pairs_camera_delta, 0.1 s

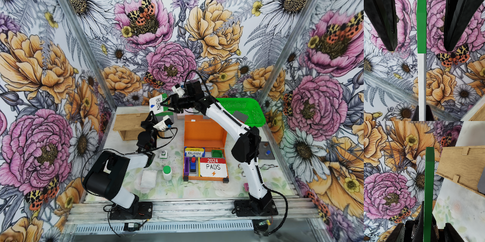R -90 -78 801, -94 11 33, 35 37 86, 45. L -159 -40 815, -5 -90 43, 36 39 85, 4. Camera 881, 0 -65 -76

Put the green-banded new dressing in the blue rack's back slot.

R: position x=+1 y=+2 z=+1 rotation rx=-0.4 ry=+0.2 rz=-0.1 grip=+1 | L: position x=+0 y=+0 z=+0 grip=-4
